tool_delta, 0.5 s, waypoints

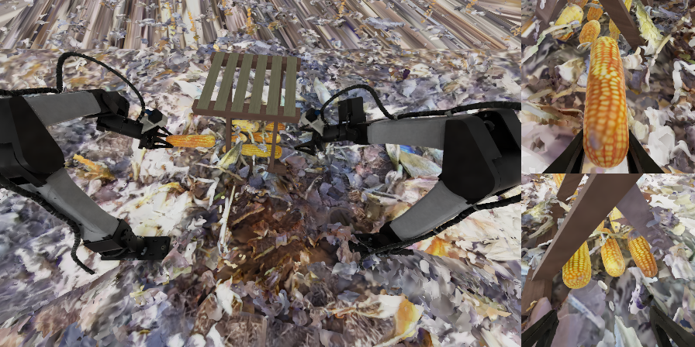R 153 537 409, -81 54 24, 30 1 96, 92. L -330 532 390, 74 66 7, 13 -3 -99, 41. Camera 621, 1 90 44, 100 -1 0

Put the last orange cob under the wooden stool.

R500500500500500500501 L519471517495515505459
